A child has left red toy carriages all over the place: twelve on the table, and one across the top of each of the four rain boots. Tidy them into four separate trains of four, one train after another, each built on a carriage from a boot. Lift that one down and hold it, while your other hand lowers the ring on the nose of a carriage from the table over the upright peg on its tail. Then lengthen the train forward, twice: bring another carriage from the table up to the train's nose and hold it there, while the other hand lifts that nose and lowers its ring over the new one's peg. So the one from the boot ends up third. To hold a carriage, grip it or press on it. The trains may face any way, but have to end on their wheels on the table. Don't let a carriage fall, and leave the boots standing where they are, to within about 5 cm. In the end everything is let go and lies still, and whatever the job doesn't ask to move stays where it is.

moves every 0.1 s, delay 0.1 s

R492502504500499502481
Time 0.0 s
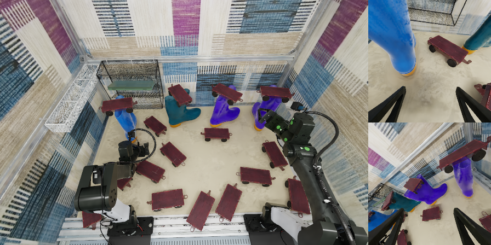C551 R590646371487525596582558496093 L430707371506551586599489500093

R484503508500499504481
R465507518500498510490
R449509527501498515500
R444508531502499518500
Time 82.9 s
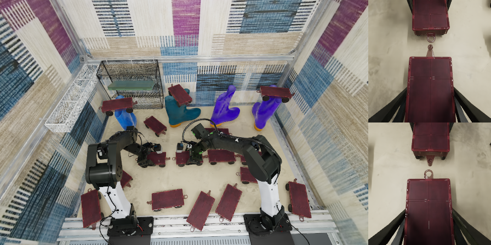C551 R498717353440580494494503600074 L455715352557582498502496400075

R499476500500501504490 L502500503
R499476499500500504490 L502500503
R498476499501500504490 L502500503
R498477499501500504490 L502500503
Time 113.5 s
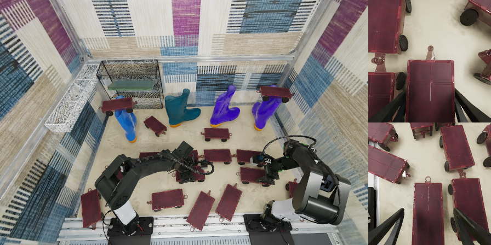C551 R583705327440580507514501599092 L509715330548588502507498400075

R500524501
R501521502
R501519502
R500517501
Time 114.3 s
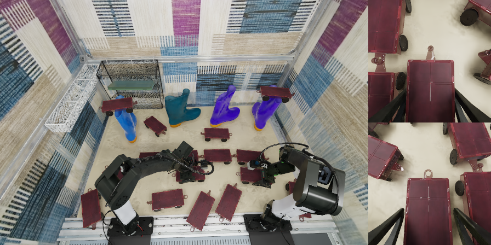C551 R583716328440580508514501599092 L509715330548588502507498400075

R499503498
R498503497
R498503496
R498502496499500500475
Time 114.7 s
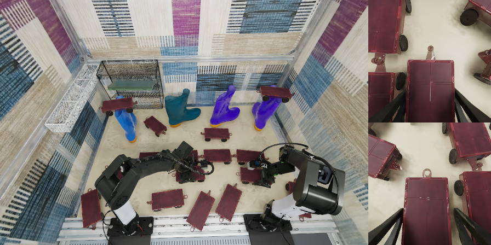C551 R583717328440580508514500599092 L509715330548588502507498400075

R499501498499499500475
R499500499499500500486
R500500500500500499493
R500500500500500499493
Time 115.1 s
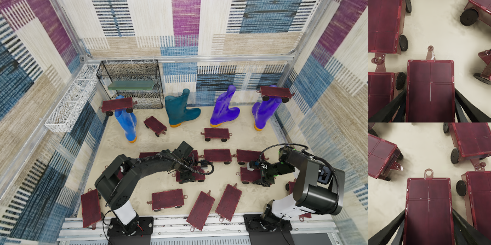C551 R583717327440580508514501599074 L509715330548588502507498400075

R500500500500500499493
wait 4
R501496500
R501491501
R501478501501499499490
R500465501
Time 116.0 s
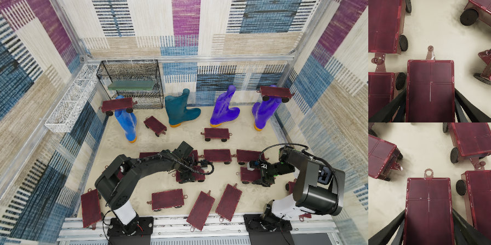C551 R583717327441580508515502599074 L509715330548588502507498400075

R496452502
R491446500
R470457499498495502490
R453469500496493503490
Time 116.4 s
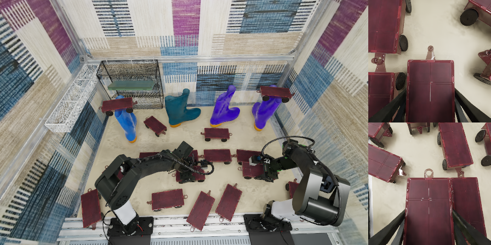C551 R583704330443581510514497599074 L509715330548588502507498400075

R436483502495491503490
R430489509497493503490
R435497515500497503490
R443504520503500503490
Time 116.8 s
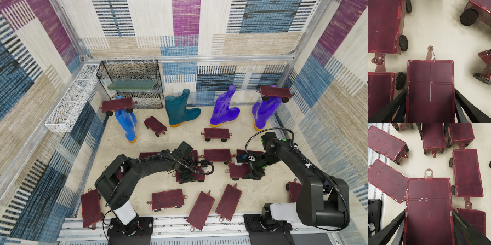C551 R562701327442581496498504600074 L509715330548588502507498400075

R456515520503504503490
R466525517502505503490
R476526514502505502490
R481521515504503502490
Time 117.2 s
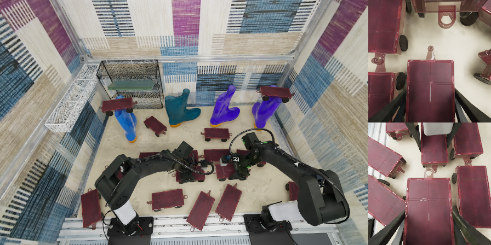C551 R549707328441581493497506600074 L509715330548588502507498400075

R486512516506502502490
R489507514506501503490
R492502511505501502490
R494500509504500502490
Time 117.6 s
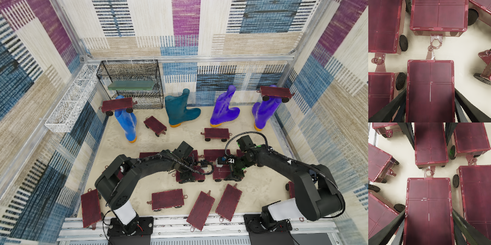C551 R546712330441581496500505600074 L509715330548588502507498400075

R495499508503499502490
R496499507503499501490
R497499506503499501490
R497499506503499501490
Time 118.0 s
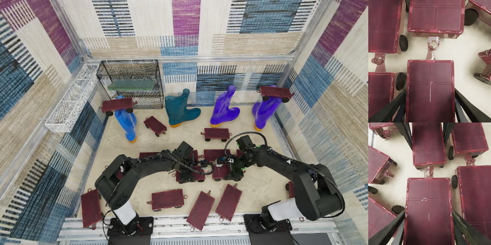C551 R545712331441580497501504600074 L509715330548588502507498400075

R497499505503499501490
R497499504
R498499503
R499499502
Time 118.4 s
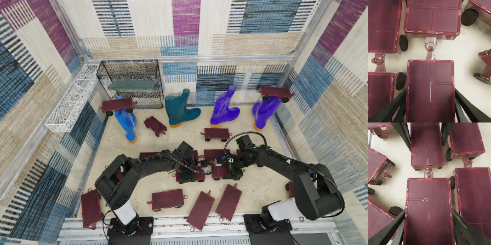C551 R545712332440580498501502600074 L509715330548588502507498400075

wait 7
R500500501
R501502501
R501503500499500499490
R501504500
R501505499498500499490
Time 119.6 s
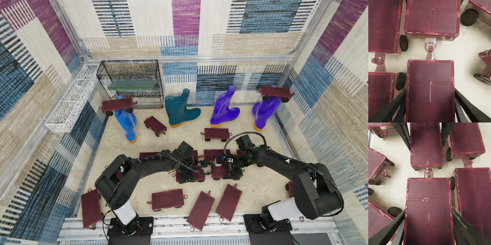C551 R544713332440580498500503600075 L509715330548588502507498400075

R501505499
R501505499498500499490
R501506499
R501507499497500499490
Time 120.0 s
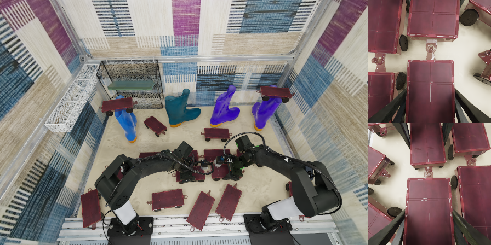C551 R545714331441581496500505600075 L509715330548588502508498400075

R501507498497500499490
R501505498
R501503499
R501502499
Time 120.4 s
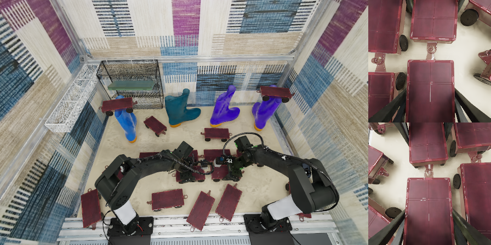C551 R545716331441581495500507600075 L509715330548588502508498400075

R501502499
R501502499
R501502499
R501501499
R501501498
R501501498
R501501498
R501501498
hold
R501501498
R501501498
R500501498
R500501498
R500501498
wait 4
R501500499499500499514 L500500500500500500514
R501500499499500499512 L500500501500500500513
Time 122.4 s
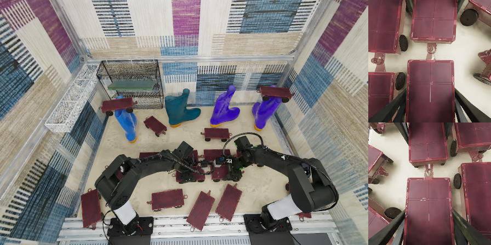C551 R545716331442581494500507600076 L509715330548588501508497400076

R501500499499500499509 L501499502501500500509
L507494509504501497500
L508493510505501497500
R500500502 L508493510505501497500
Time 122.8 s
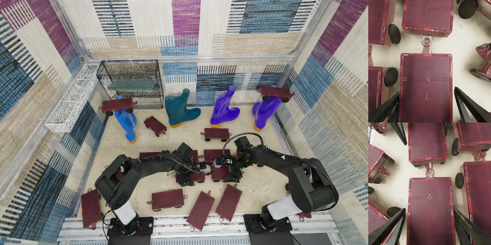C551 R545716330442581493500508600086 L506717327545589498509493401087

R500498503 L508490510505501497500
R500497503 L508488510505501496500
R500490504502500500500 L506481509505501497500
R499483505 L505475507505501497500
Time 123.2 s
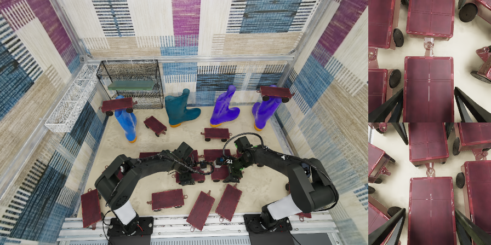C551 R545716330442581493500509600086 L507716329546589499508495401087

R499471506503500501500 L503457506506500496500
R499461506504500501500 L499443504506499496500
R500460503 L482445502505488498500
R500466499500500500500 L466455500502478502500
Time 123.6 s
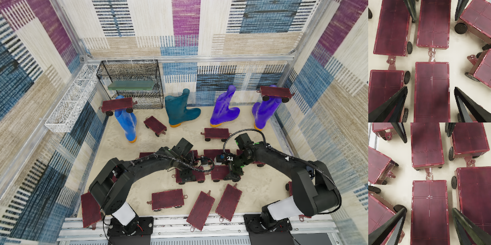C551 R545709331442581494500507600086 L509705330551586504509499400087

R495479497 L441482499496463508507
R490488497499499499500 L424506499490452512506
R468493497501499500500 L413521498486445515500
R448494499502498501500 L412522499485442515500
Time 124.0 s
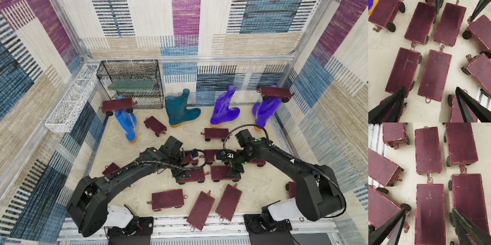C551 R543704330442581492498508600086 L494696330545587518540498408092

R429494503504499502500 L413516500486441513500
R420494509505501503500 L412513499486441512500
R418494512505504504500 L412511495486441511500
R416493513506505505500 L413510492485442510500
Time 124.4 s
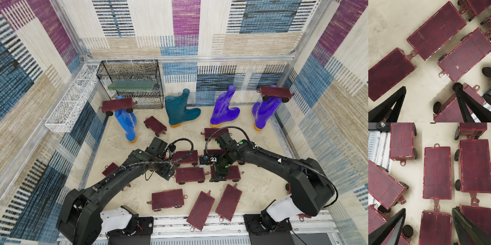C551 R522704326444582487489508599086 L469700332523594524584493446092

R431492514506506505500 L414507489485443507500
R444492514505505505500 L415505488485443505500
R467492514504506504500 L418503488485444503500
R480492513503505504500 L422500490486446502500
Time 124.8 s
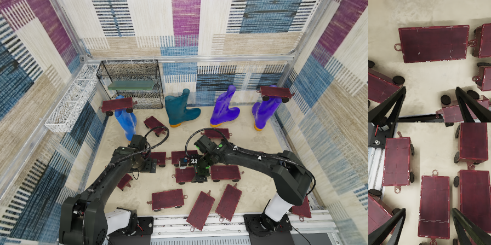C551 R502705326443582489488505599086 L443702331506598518600493505092

R489493511503504503500 L424499492486447499500
R490493509503503503500 L425498491487448498500
R490493509503503504500 L434498490488453496500
R490493508503502504500 L445498489490459495500
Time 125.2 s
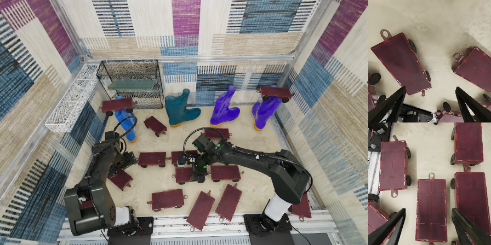C551 R501704328443582491491505599086 L417702331501600509580494560092

R491494507503501503500 L467499490492472496500
R494495505502501502500 L483499490494483498500
R497498502 L496499491495492499500
L499498492496496499500
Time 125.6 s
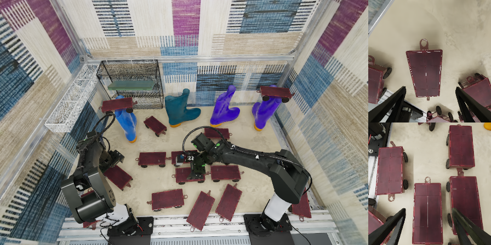C551 R499703330441580494492502600086 L405702330502600504559495581092

L499498493496498500500
L498499494496498500500
R501501499 L498499494496498500500
R501501499 L498499494496498501500
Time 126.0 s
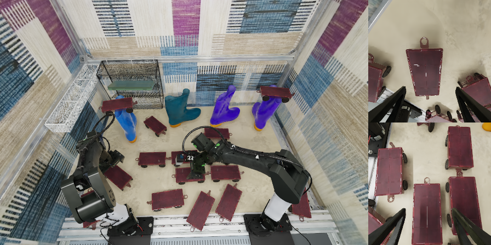C551 R498702330440580494493502600086 L406702330504600504558495582092

R501501499 L498499494497499501500
R501501499 L499500495
L498500496
L498500498
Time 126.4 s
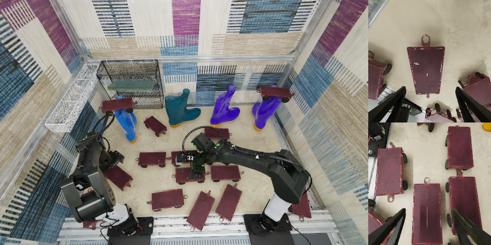C551 R498702330440580494493502600086 L406702329505600502557496582092

L498500499
L498500500
hold
hold
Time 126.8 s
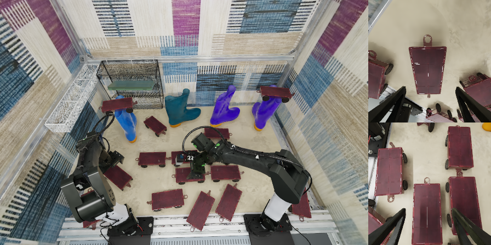C551 R498702330440580494493502600086 L406702328504600501557497582092

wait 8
R501503497 L499502500
R501505496 L499505499
R501506495 L499510499
R500505496501499501500 L499514498
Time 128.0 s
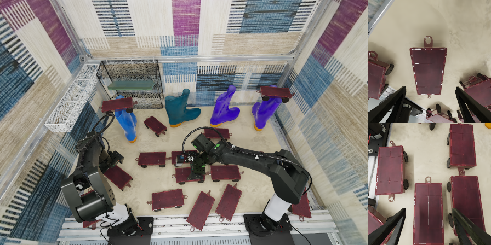C551 R499703329441580493492502600086 L405702328503600501556497583092

R498502499 L501520497
R497501501 L501524496
R497504503 L502526497
R497509503 L501527498
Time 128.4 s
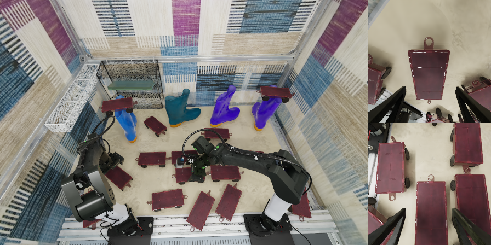C551 R499706328442581492491503600086 L405706328503600502556497583092

R497515503 L501525499
R497519503 L501524500
R497519503 L501518499
R496517504 L501514499
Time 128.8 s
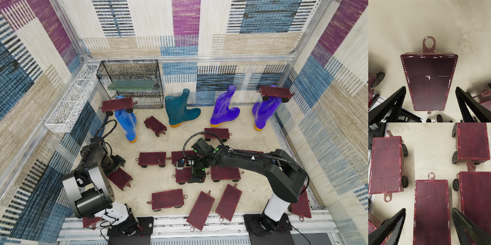C551 R500709327442581492491503600086 L405712328503600501556497583092

R495514505502500502500 L501509498
R496516504 L502508497
R498514503 L503508495
R498509503 L504508494
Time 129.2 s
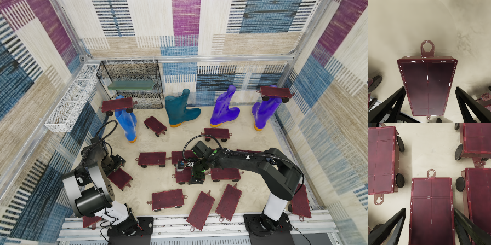C551 R499716327442581492491504600086 L404713329502600503556496583092

R497503503502501502500 L504507494
R497501504502501502500 L504507494
R498501503 L503506495498500499475
R498501502 L502504498499500499475
